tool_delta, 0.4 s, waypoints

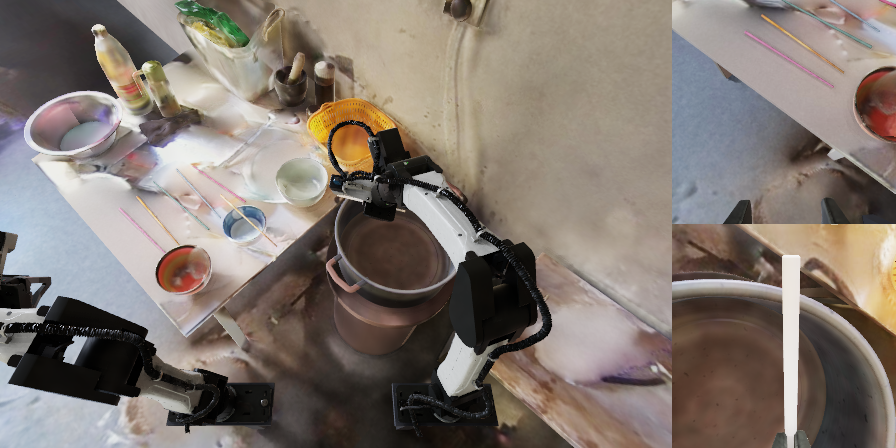R 97 721 496, -16 91 39, 22 -36 91, 4. L -512 625 256, 5 71 70, 100 1 -8, 34. Camera 877, 2 86 52, 100 -2 0

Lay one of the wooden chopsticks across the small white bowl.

R643565559484521443496 L500500500500500500501
